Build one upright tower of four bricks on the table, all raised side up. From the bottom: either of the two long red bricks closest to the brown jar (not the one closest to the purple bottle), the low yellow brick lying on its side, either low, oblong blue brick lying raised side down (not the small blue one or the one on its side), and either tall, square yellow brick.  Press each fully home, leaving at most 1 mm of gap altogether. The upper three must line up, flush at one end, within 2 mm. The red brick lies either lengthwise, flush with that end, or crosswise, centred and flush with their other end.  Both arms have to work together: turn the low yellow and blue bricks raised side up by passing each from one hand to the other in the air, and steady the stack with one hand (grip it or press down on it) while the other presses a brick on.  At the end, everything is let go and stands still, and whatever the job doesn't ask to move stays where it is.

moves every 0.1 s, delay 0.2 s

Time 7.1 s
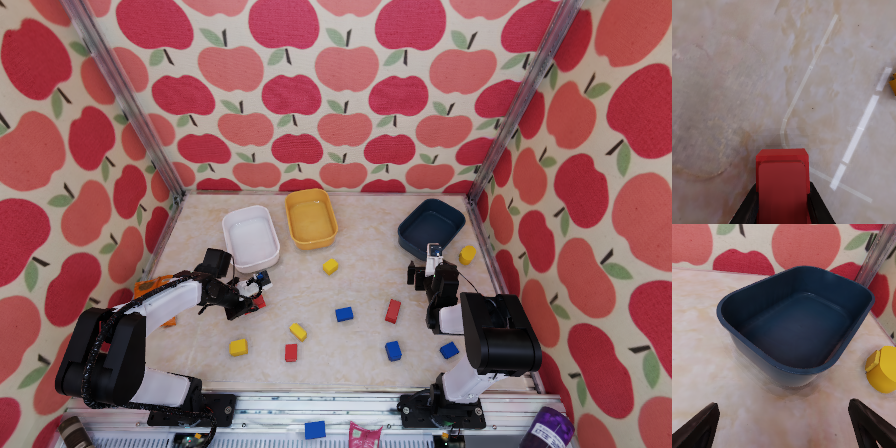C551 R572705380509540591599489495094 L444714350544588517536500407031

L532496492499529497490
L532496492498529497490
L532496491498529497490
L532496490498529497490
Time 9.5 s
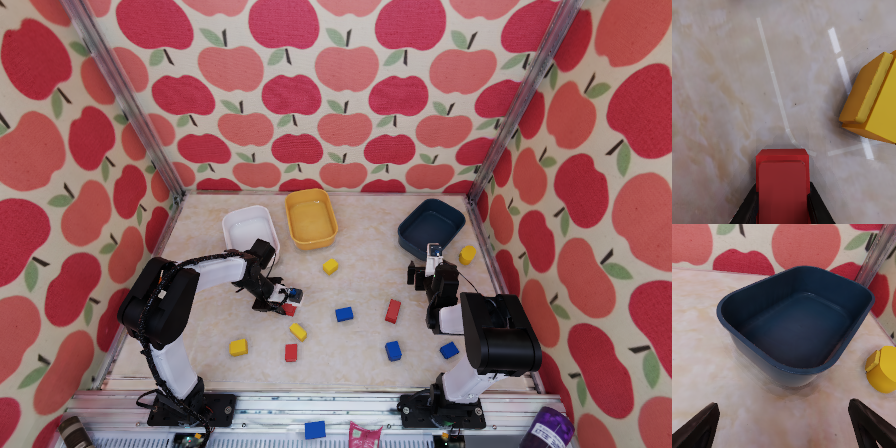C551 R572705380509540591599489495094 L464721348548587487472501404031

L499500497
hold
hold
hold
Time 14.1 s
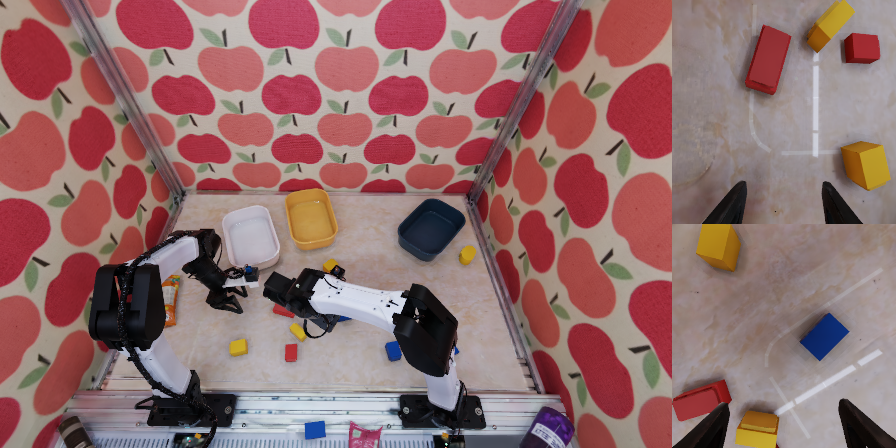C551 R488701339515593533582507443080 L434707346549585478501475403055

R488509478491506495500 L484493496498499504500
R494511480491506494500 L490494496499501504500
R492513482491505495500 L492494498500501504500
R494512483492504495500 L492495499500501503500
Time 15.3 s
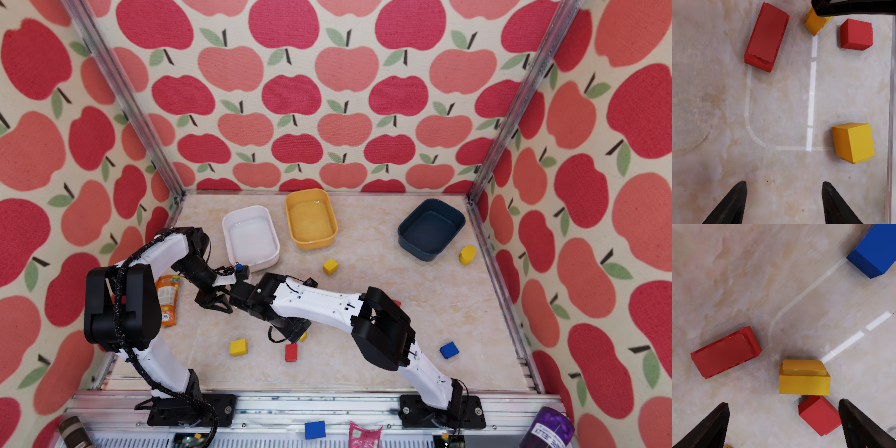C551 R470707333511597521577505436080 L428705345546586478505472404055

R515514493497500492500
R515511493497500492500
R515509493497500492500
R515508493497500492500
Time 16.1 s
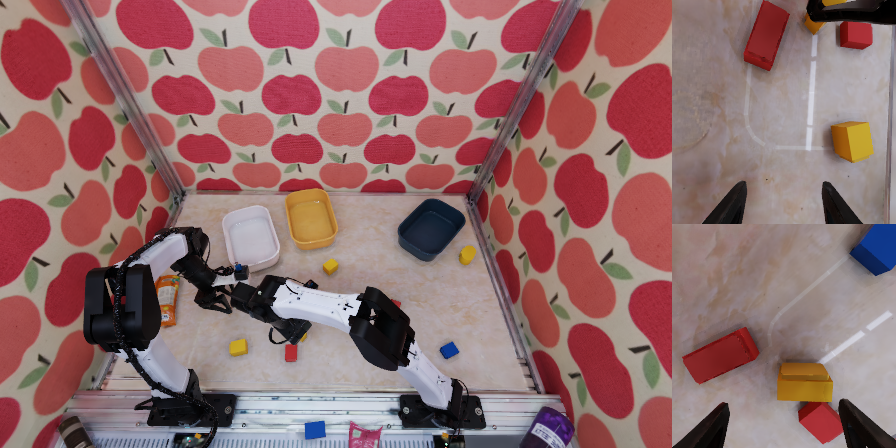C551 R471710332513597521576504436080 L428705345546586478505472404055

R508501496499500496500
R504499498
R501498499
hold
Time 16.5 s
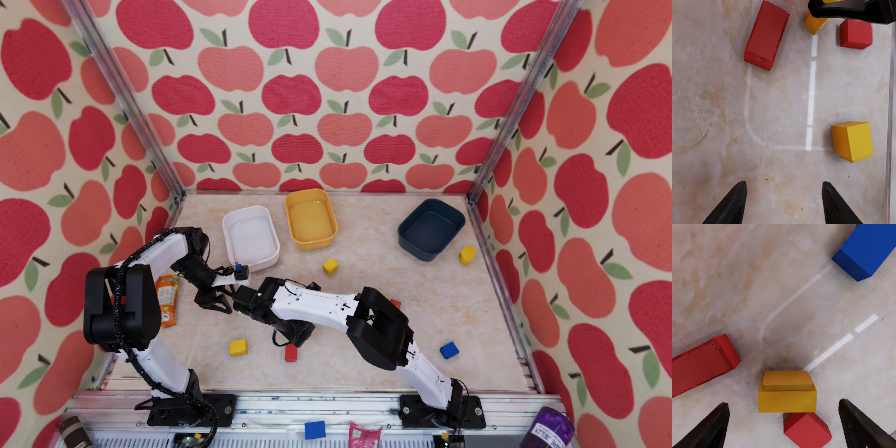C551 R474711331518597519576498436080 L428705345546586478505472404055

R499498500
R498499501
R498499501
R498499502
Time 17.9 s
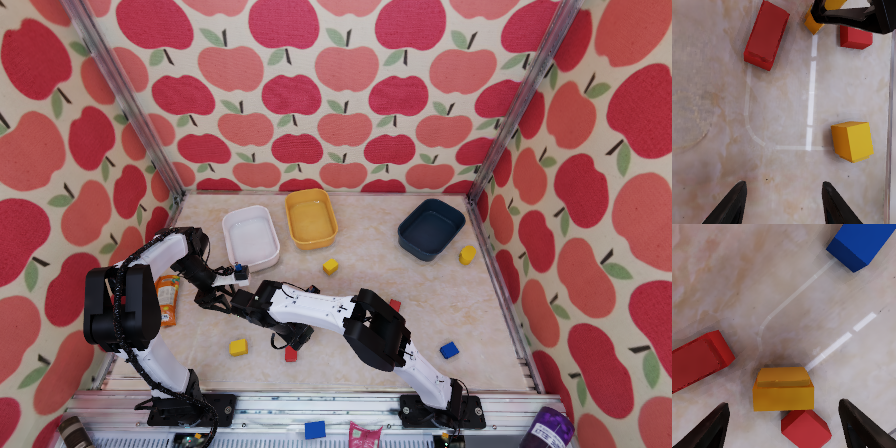C551 R473713329519596518575498434080 L428705345546586478505472404055

R500515501
R500515501
R501514501
R502515501
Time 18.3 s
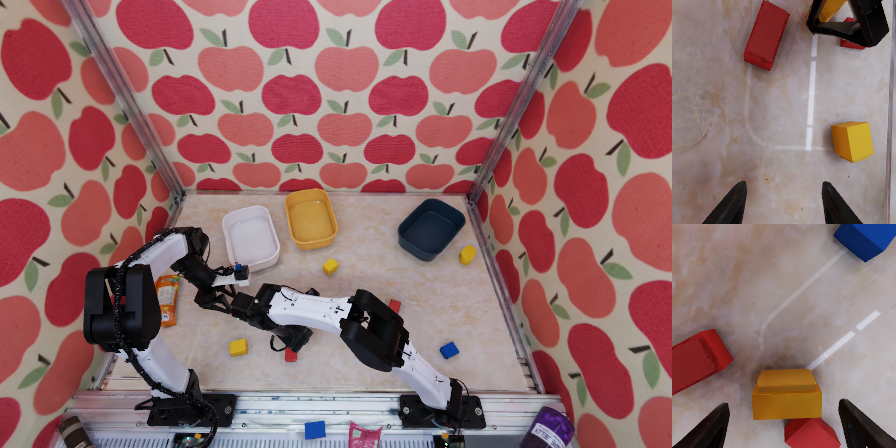C551 R472716330518597519574499433080 L428705345546586478505472404055

R502516501
R502514501
R502513501
R502509501
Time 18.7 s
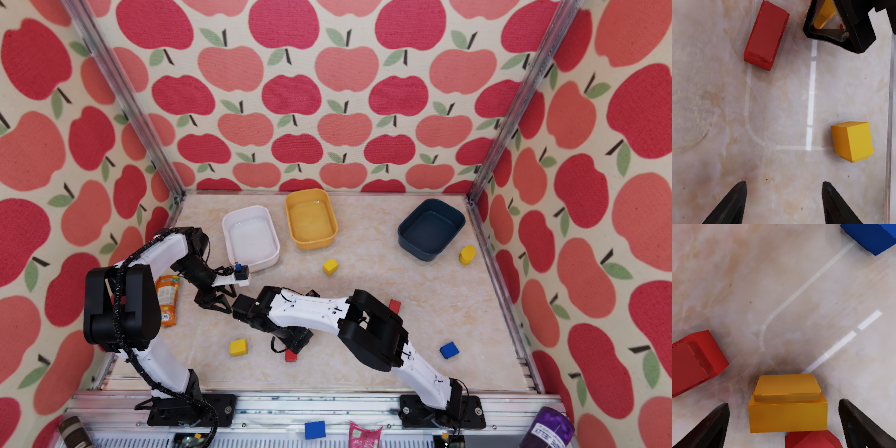C551 R473719330518597519574499433080 L428705345546586478505472404055

R502508501
R502507501
R503507501
R503506501499501499460
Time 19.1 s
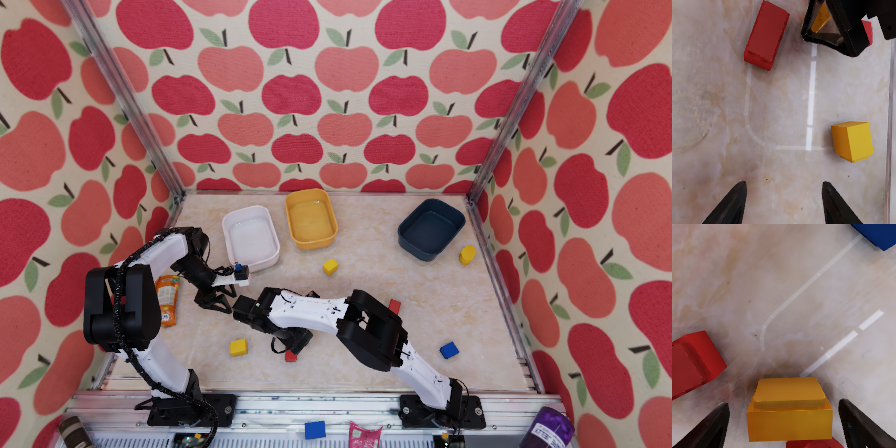C551 R472720330517597519574500433080 L428705345546586478505472404055

R503506501499501499460
R503505500499500499478
R503505499499500499493
R503505499499500499493
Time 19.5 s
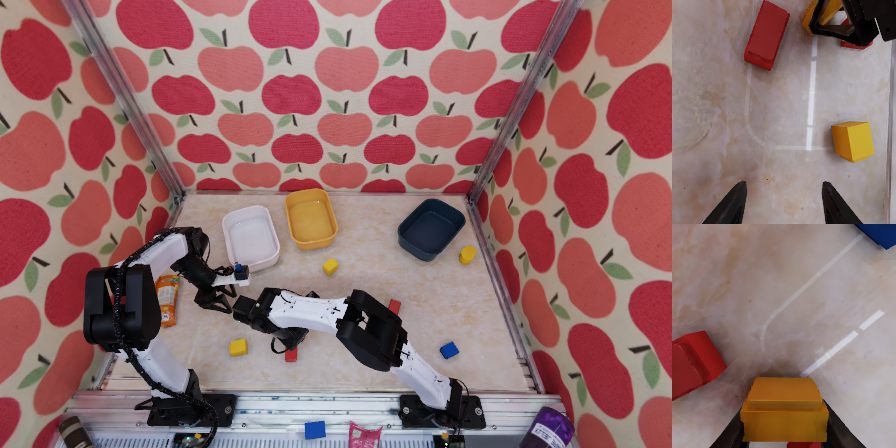C551 R472720330517597519574500433047 L428705345546586478505472404055

R503505499499500499493
R502505499
R502505499
R502505499
R502505499
R502505499
R502505499
R502505499
R502505499
R502505499
R502505499
R502505499
R502505499
R502505499
R502496499 L502497499497496501500
R502487499 L504495498494491502500
R502475499502495501490 L505492497491487503500
R501463499505489504490 L505490496489484503500
R499463500508483508490 L506488495488483503500
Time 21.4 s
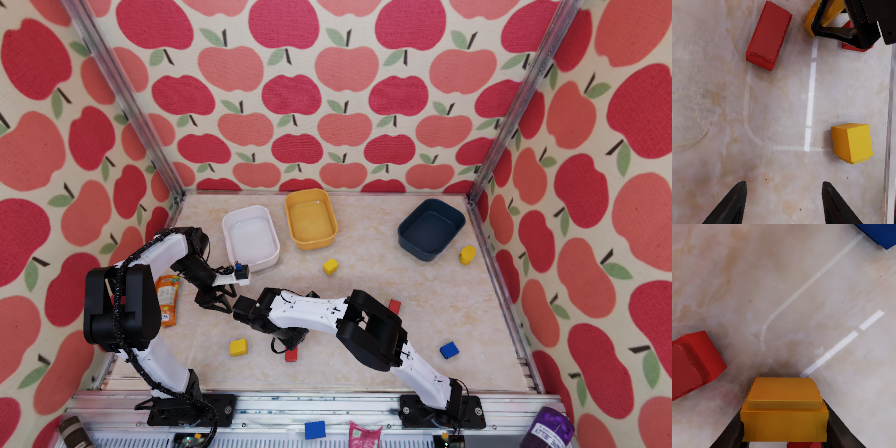C551 R473720330518597519574499433047 L428705345547586478510470405055

R496463503512479511490 L507487493487482503500
R488465505515476515490 L508487493486482503500
R482469507516475517490 L508486493487482504500
R480471508517474518490 L508485493487482504500
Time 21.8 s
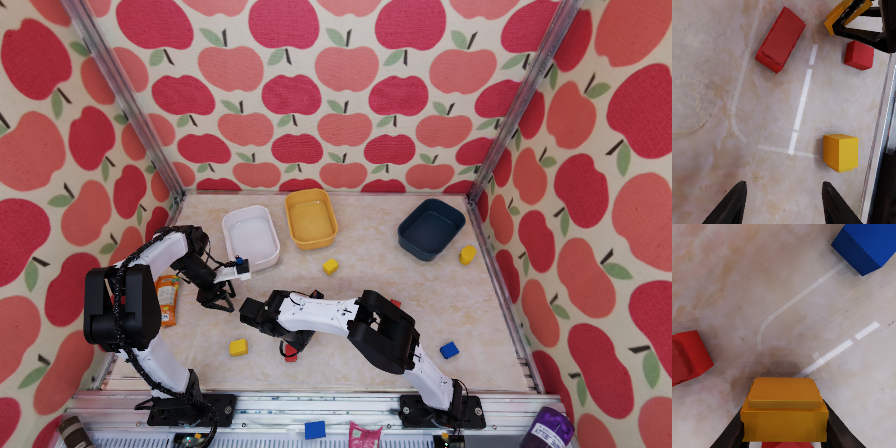C551 R477717328513596524584503445047 L429703345548584477526461412055

R477470510517474519490 L508485492487483504500
R475468511518474520490 L508485492486483504500
R473467511518473520490 L507485492486483504500
R471466510518473521490 L507485492486483504500
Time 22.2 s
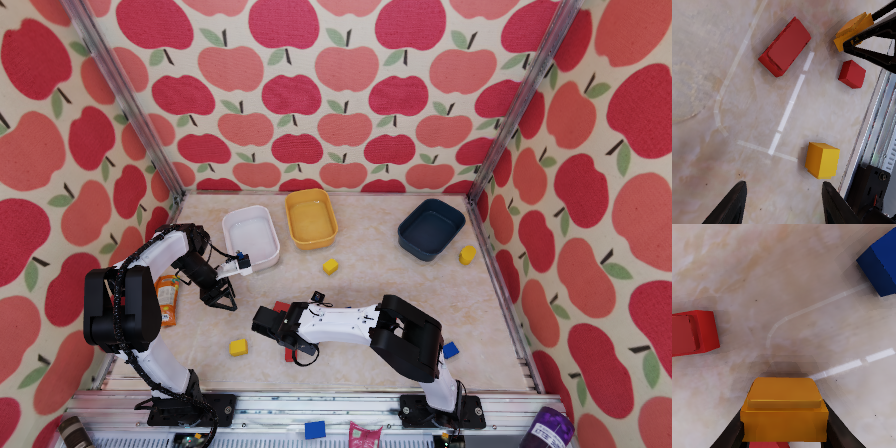C551 R479717327498594533593514467047 L431700344549583475540453421055

R471465510518473521490 L507485492486482505500
R470463510518474522490 L508485491486483505500
R469462509518474522490 L508484491486483505500
R468461508518473523490 L510485492486483505500
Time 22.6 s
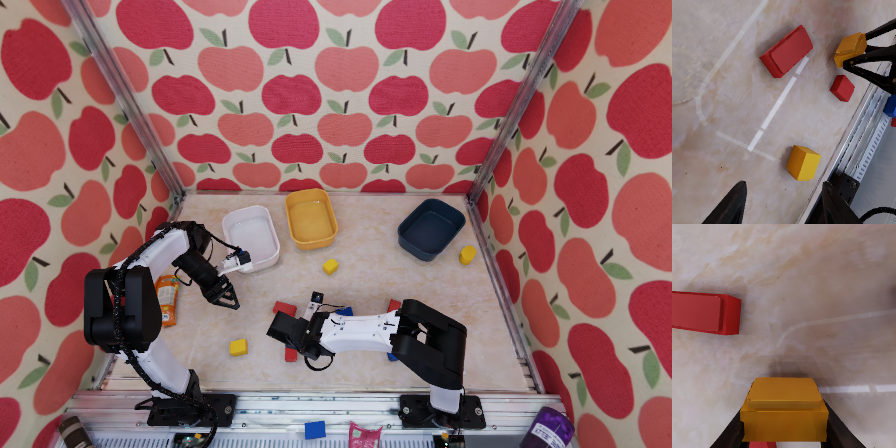C551 R479717327480589540596525493047 L432698343550582473553446435055

R468460508517473523490 L512486492486483505500
R468459509517473524490 L516487492486483505500
R467456508517473525490 L518488492486483506500
R467455507517473526490 L521488492487483506500
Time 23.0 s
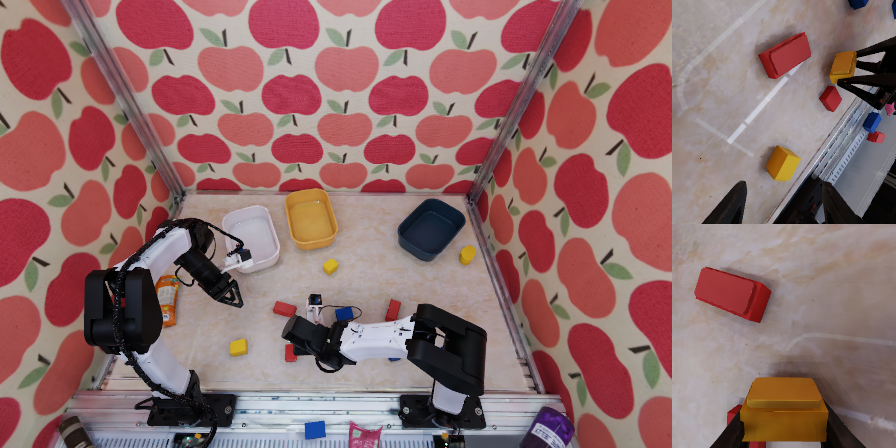C551 R478718327462583541592534518047 L436695342551581471564442450055

R466453506518472526490 L522488492487482506500
R467452506518472526490 L522489492487482506500
R468451505518471526490 L522490493486482506500
R469451504518471526490 L522491493486482506500
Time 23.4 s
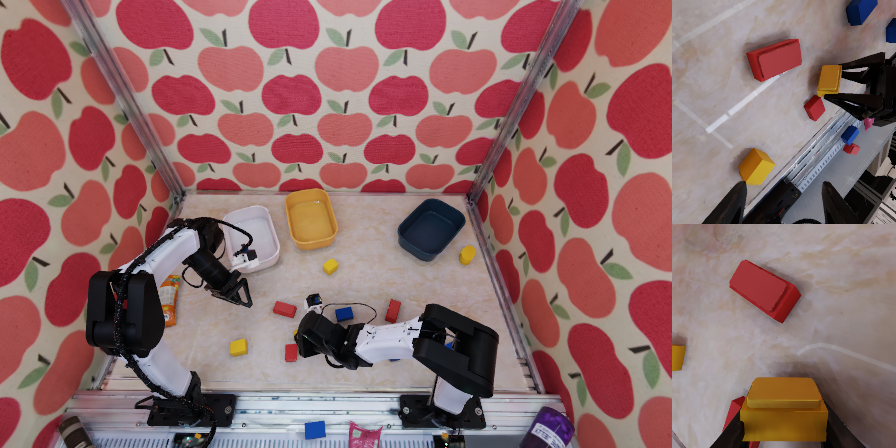C551 R477718327444575536581541541047 L442693340551580469573440467055

R470450503519471526490 L522491493486482506500
R470450502520471527490 L522491493487482507500
R471452500520470526490 L522490493487482507500
R474456499520470525490 L522490493488483507500
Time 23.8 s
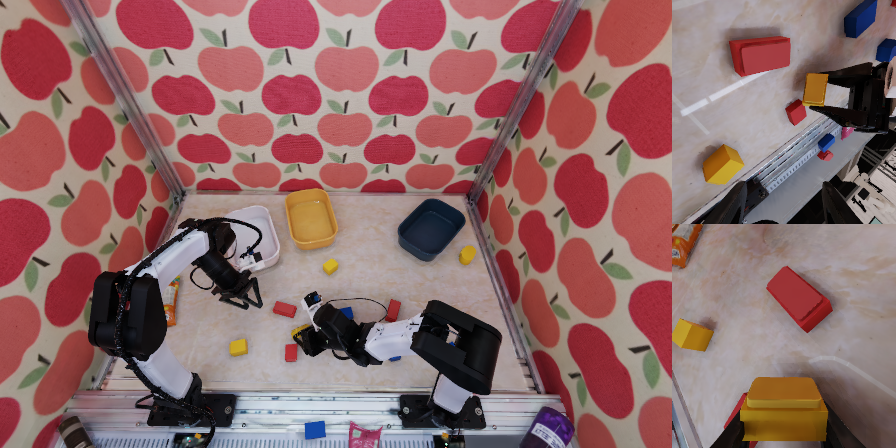C551 R475715328428564527564546561047 L449692337552578465580441487055

R476457499520470524490 L522490493488483507500
R477457498520470525490 L522491492488483507500
R479457497521470525490 L522490492488483507500
R480457496521469525490 L523493491488483507500
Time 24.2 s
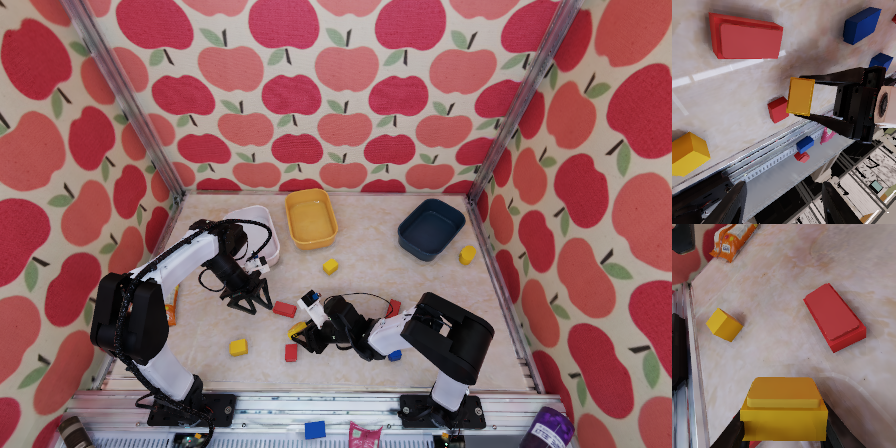C551 R473713328416552514542547578047 L455690334552577462584446505055

R481456496521469525490 L523495491488483507500
R482457498519476522490 L517497494491487505500
R481456499518479521490 L514503495493490504500
R483458499517481519490 L511508496495492503500
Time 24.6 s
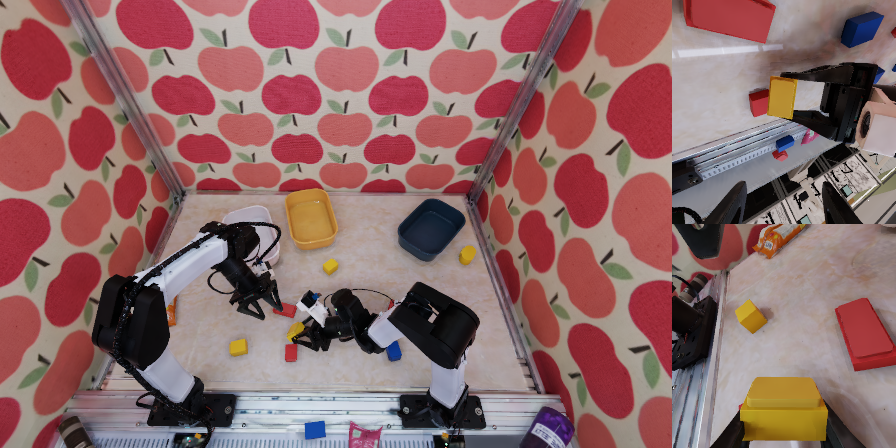C551 R472713327409542497518545588047 L462689331552575460585452521055

R484461502516483518490 L511511495496494503500
R487465503515485517490 L510511495496495503500
R488467503514487516490 L508509497497496502500
R488468502514486516490 L507509497498497502500
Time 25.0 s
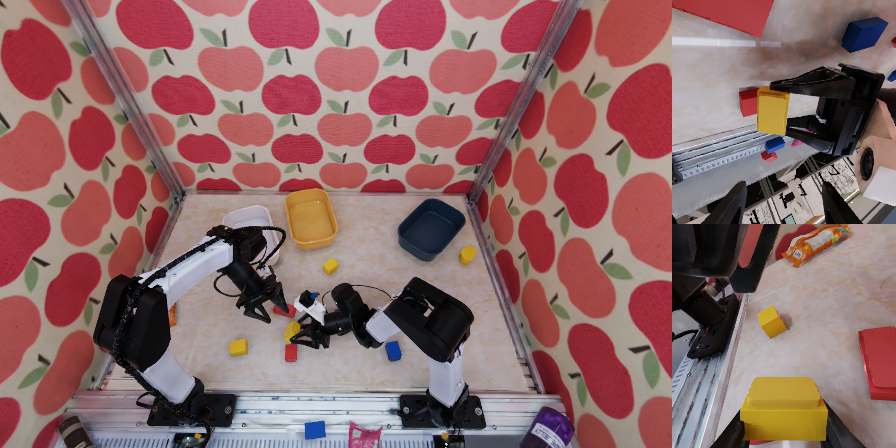C551 R471710326407535488503540592047 L465691331553575460585455527055

R488467503514484516490 L506510497498497502500
R488467503515483517490 L506512496498498502500
R490468502514484516490 L505511497
R492472500512487513490 L503509498
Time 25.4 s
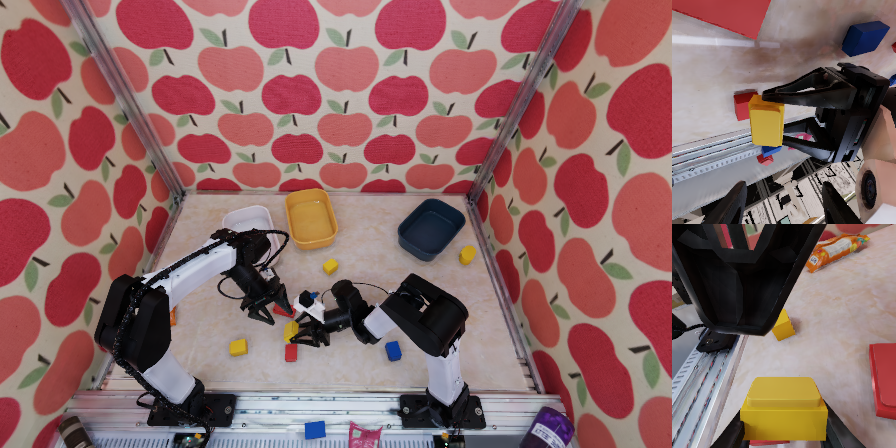C551 R470708326406530480491534593047 L467693330553575460585455529055

R493475500510491511490 L502507498
R493476501508493510490 L501506497
R493477503507495509490 L501506496498499502500
R493477504507495509490 L501506496498499502500
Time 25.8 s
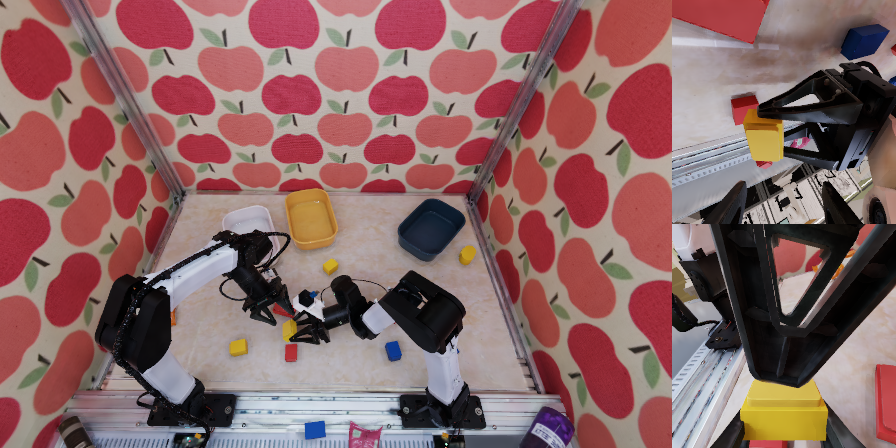C551 R469707325407527475484530594047 L468693331554575461584455529055

R493480504507497508490 L500506496498499502500
R495484503505498506490 L500504497
R498490501503499504490 L500502499
R499493501
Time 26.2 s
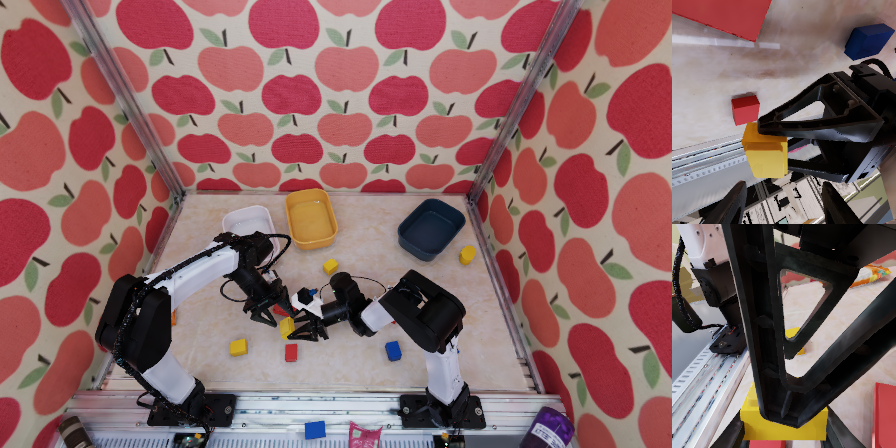C551 R468703326406522473478525594047 L468694330553575461584456530055

R499496501
R499497501
R499498501
hold
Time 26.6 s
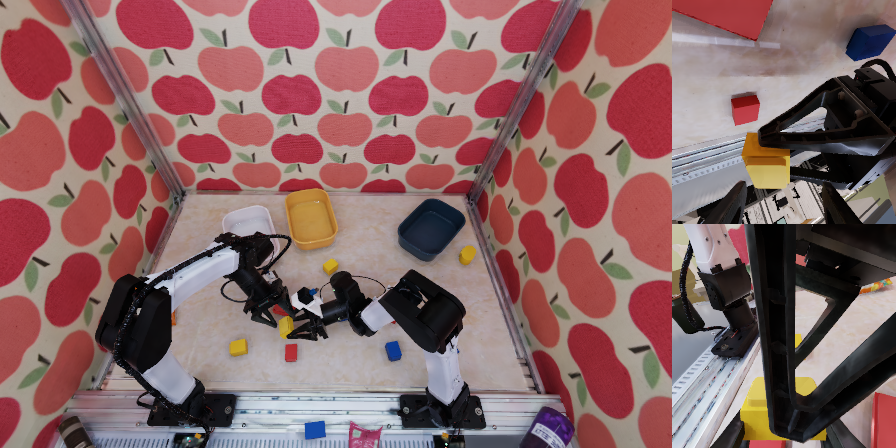C551 R467702326406521472477523595047 L468694330553575461584456531055

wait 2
L494501497498501500500
L489502495497502500500
L489501495497502500500
L491501496497501500500
L497505497
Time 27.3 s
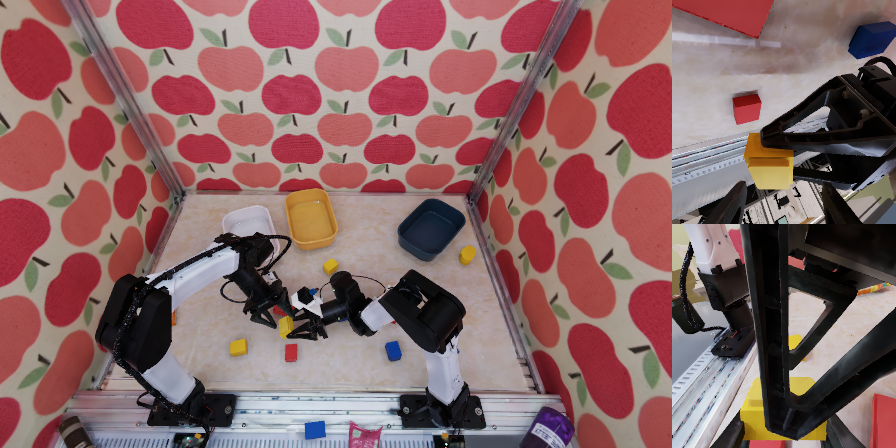C551 R467702326406520472477523595047 L467695329553575459585457530055

L501509497
L504514497
L507516500
L508512501
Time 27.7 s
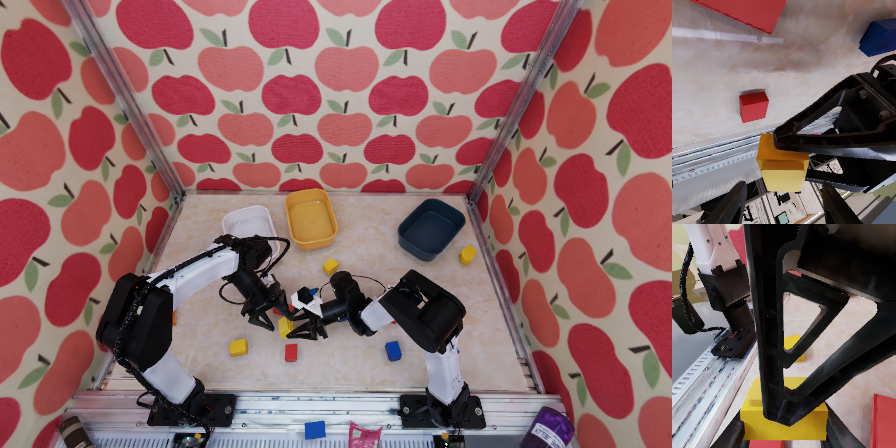C551 R467701326406520472477523595047 L466697328552574458585458531055

L507508502
L505503503
L503501502
L502500501
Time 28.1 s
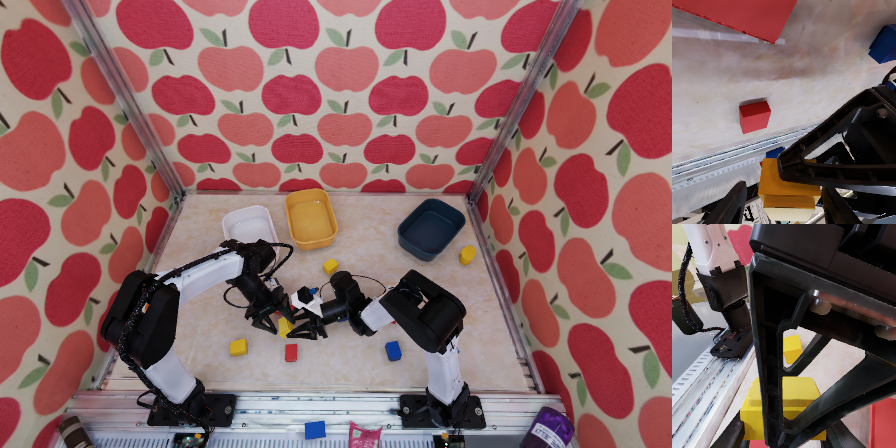C551 R467701327406521473478523595047 L468700328552574458585458530055

hold
L502500500499500499468
L501500499499500499468
L501499499499500499482
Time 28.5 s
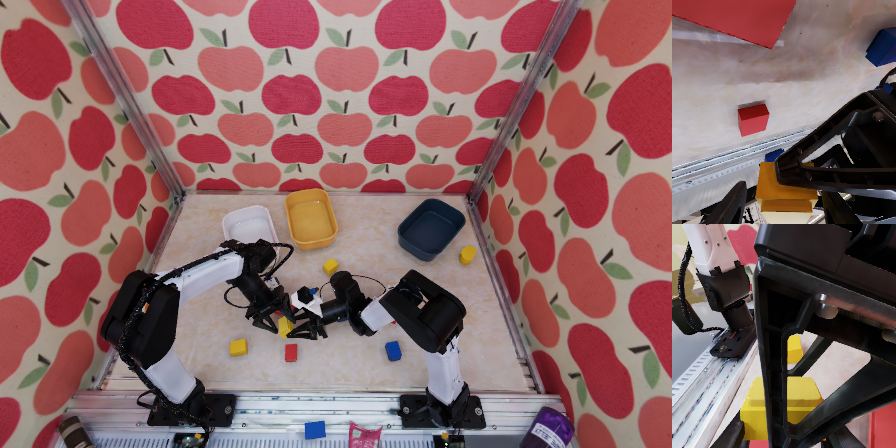C551 R467701327406521473478523595047 L468701328552574458585458531042

L500500499499500500493
L500500499499500500493
L500500499499500500493
R501500500500500500524
R501500500500500500524
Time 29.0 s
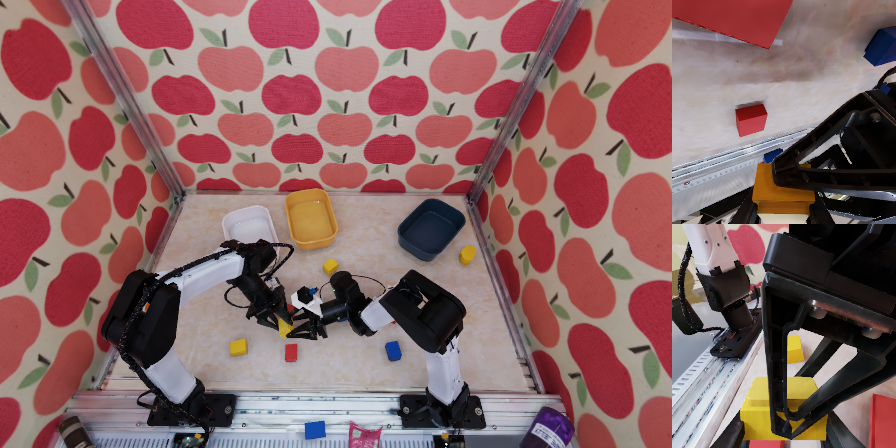C551 R467701326406521473478523595047 L468701328553574458585457531031

R500500500500500500517
hold
hold
hold
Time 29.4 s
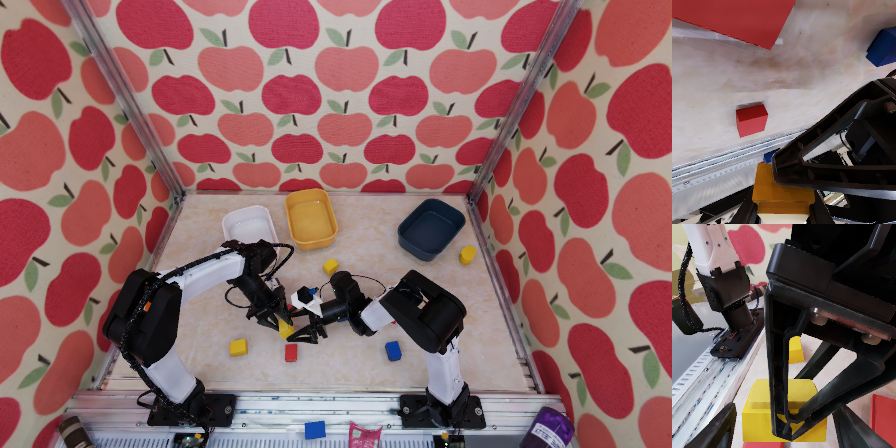C551 R467701326406521473478523595069 L468701328553574457585457531031

R505503501 L495491501
R510505501 L491483502
R514508503501501499500 L486479509500494504490
R517511502501502498500 L483477517500489508490
R516512503503504496500 L483486522499483512490
R513513505504507494500 L485495522498480516490
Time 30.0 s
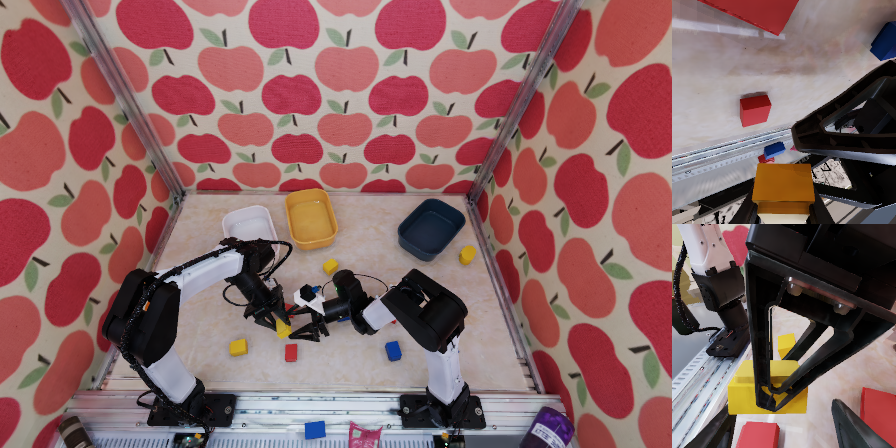C551 R470702329405521476481522596069 L466698329553573456585460536031

R508513509505511493500 L486502521498478518490
R506515511505513491500 L487505523498477519490
R505517513504514490500 L487506528500475518490
R505516514504515489500 L488506532501474517490
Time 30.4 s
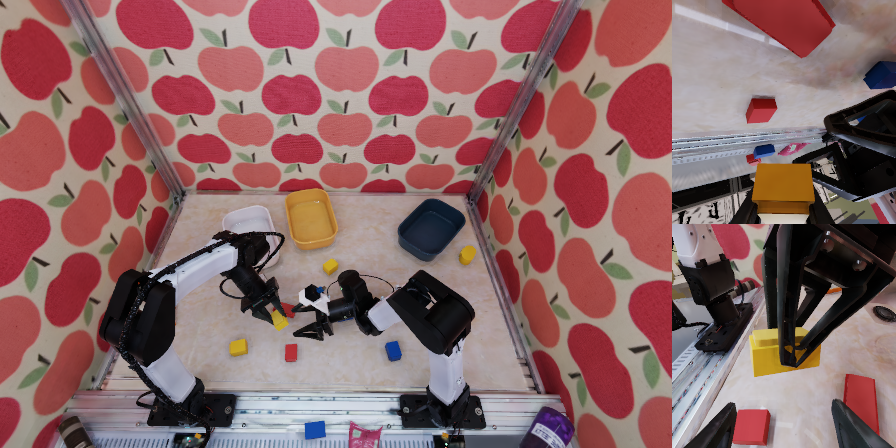C551 R472703332404525485489518598069 L464698332549578460581476553031

R505516513505515489500 L488507534502473517490
R506516511505515489500 L488507535502473516490
R507517510505514489500 L488507535502472516490
R509517511505514489500 L487508535502471515490
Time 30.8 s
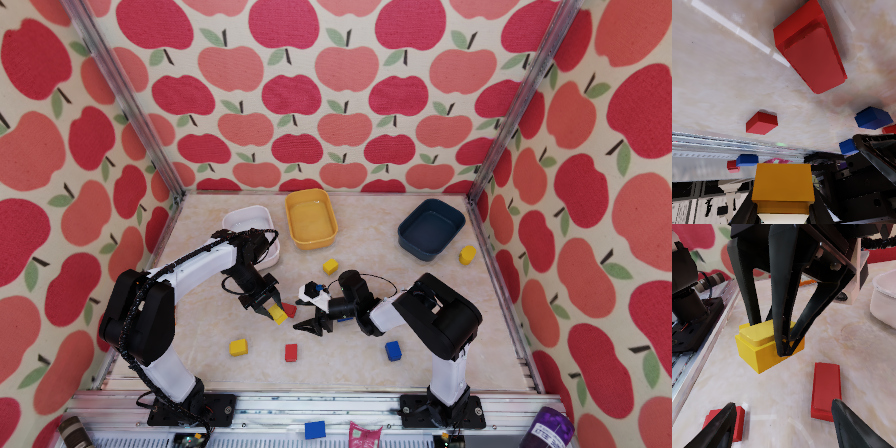C551 R472704337406533501505512599069 L462700337545583468570489571031

R507519512505514489500 L487508536502471515490
R505521512505514489500 L487508536502471514490
R500523510504511490500 L490511533502472513490
R498523507503508492500 L492513529503474511490
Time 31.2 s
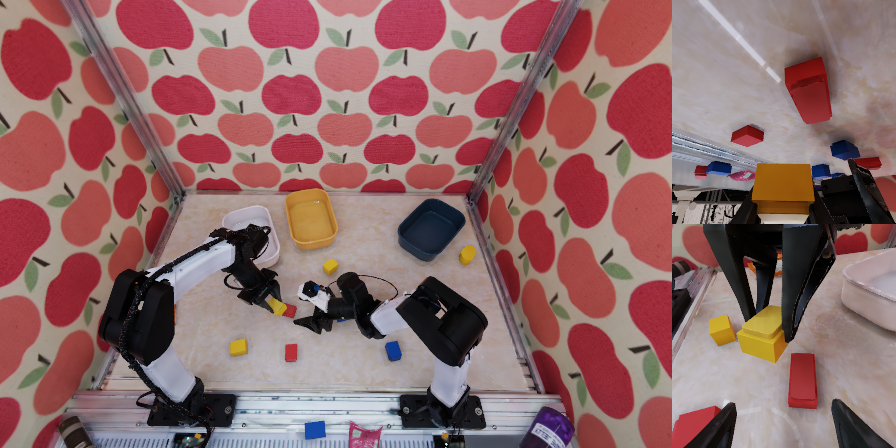C551 R473706342410540515519506598069 L459702343541588477551499586031

R497522506502506493500 L494514526504477510490
R497520504501504495500 L495512520504484508490
R496516503501502497500 L496511513503489506490
R495514502 L498511509503494505490
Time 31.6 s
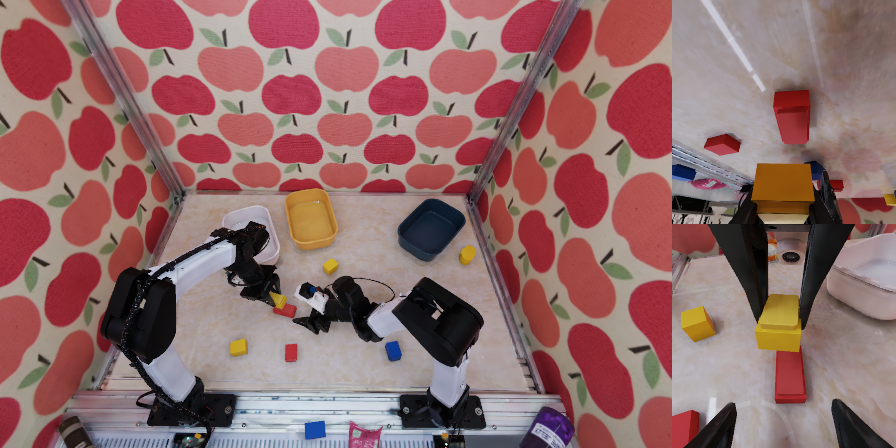C551 R473710343413545523526502596069 L458704349539591485532502595031

R494512502 L499512506503496504490
R493511501 L501512505503497504490
R493510500 L501512505504498503490
R493509500 L500510506504498503490
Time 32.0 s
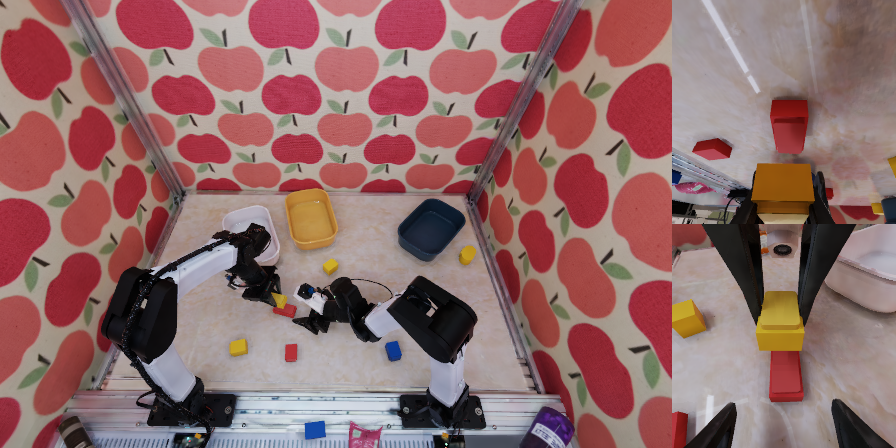C551 R473712344414546524528502596069 L459707349538591486528503596031

R495508499 L498507507504498503490
R496507500 L498504509504498503490
R496507499 L497503509504499503490
R496507499 L497503508504499503490
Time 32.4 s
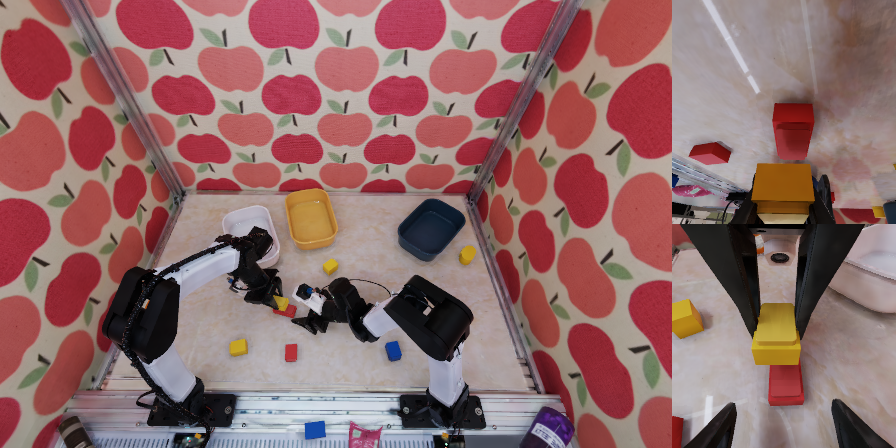C551 R472713344414546524527502596069 L460708348538591486527503596031

R497507499 L497503508504499503490
R498506499 L497503507503499503490
R499503500 L498502504
L499502502
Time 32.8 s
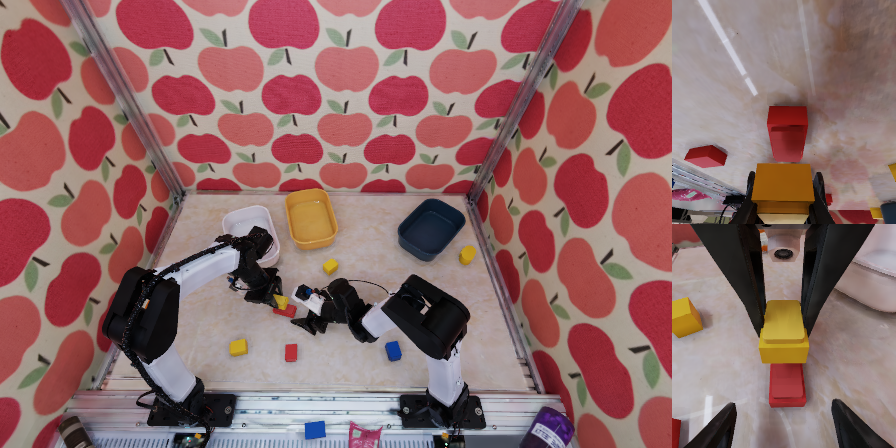C551 R471714344414546523527502596069 L459709350537592489527501596031

hold
hold
hold
hold
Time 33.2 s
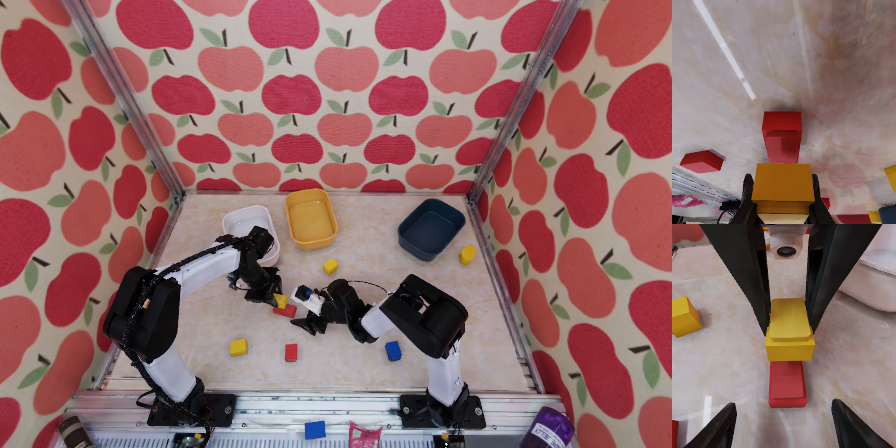C551 R471714344414546524527501596069 L459709350535593490526501596031

hold
R496505502 L500502499
R493508504 L500504499
R492510505500501499500 L500506499501500501490
R495506503 L500505499
R496503503 L500503499
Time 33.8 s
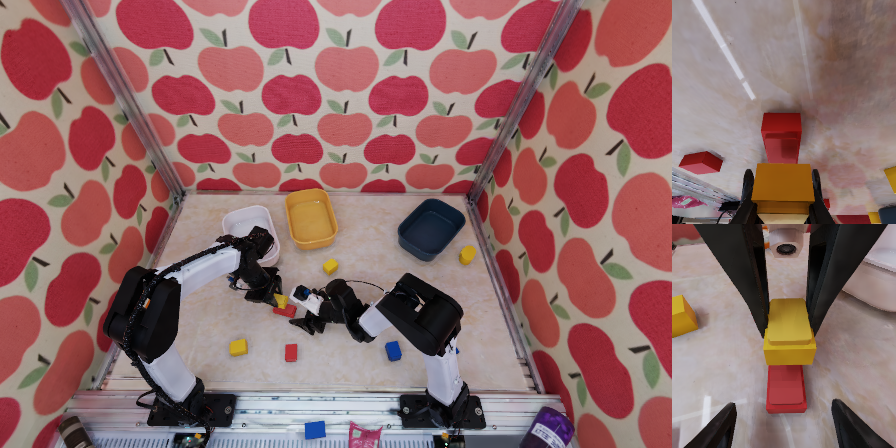C551 R469717345415546523527501596069 L459710350535593490526501597031

R496502503
R495505503
R494507502
R494506502
